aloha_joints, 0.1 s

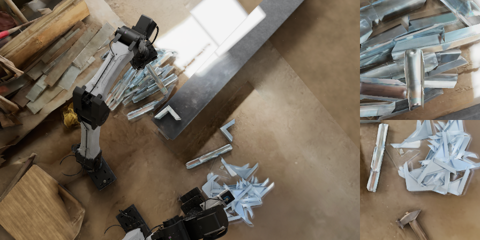R joints -12 76 97 -85 -5 -10, 272 -206 341, 45 0 -89, -1 -100 0, 95. L joints 26 123 120 -79 4 -60, 404 349 187, 15 -1 -99, 98 -8 15, 42. Camera 242 -98 1319, 11 16 -98, 82 -58 0
[0.456, 2.140, 2.087, -1.384, 0.077, -1.045, 0.45, -0.210, 1.331, 1.699, -1.475, -0.093, -0.182, 1.00]

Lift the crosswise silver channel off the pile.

[0.464, 2.153, 2.099, -1.410, 0.080, -1.055, 0.44, -0.210, 1.331, 1.699, -1.475, -0.093, -0.182, 1.00]
